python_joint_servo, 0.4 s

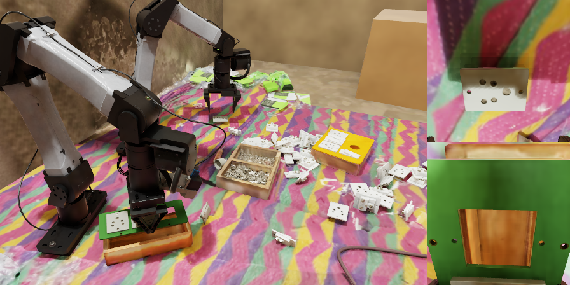R joints -8 78 47 -63 -2 -34, 188 -222 76, -5 4 -100, 44 -90 -6, 75. L joints 33 104 72 -59 0 -67, 268 377 67, -1 -1 -100, 98 17 -1, 87. Camera 404 -706 542, -13 86 -49, 99 15 0
right.servo_j([-0.140, 1.354, 0.822, -1.101, -0.031, -0.597])
right.gripper.move(0.075)
left.servo_j([0.583, 1.813, 1.259, -1.026, -0.001, -1.161])
left.gripper.move(0.087)

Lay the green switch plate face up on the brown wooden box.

right.servo_j([-0.140, 1.356, 0.838, -1.105, -0.027, -0.596])
right.gripper.move(0.056)
